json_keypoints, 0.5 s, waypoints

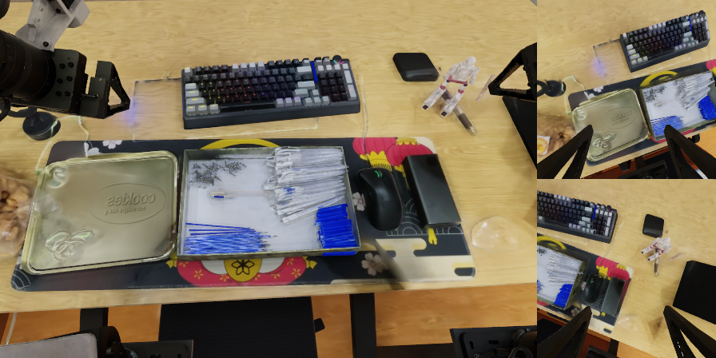R 345 -277 240, 42 21 -88, 34 -94 -6, 95. L 332 322 228, 41 -20 -89, -25 -96 10, 95. Camera 20 100 575, 47 -4 -88, -4 -100 2
{"right": {"points": [294.5, -302.9, 345.2, 325.7, -223.7, 243.0, 365.2, -331.1, 236.1]}, "left": {"points": [282.4, 345.7, 334.3, 317.5, 266.4, 233.5, 346.6, 376.6, 222.0]}}

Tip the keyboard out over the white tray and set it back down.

{"right": {"points": [430.8, -221.2, 203.7, 418.8, -121.8, 116.2, 511.1, -188.4, 103.0]}, "left": {"points": [392.4, 325.1, 199.8, 394.0, 221.6, 116.4, 470.2, 304.1, 94.1]}}
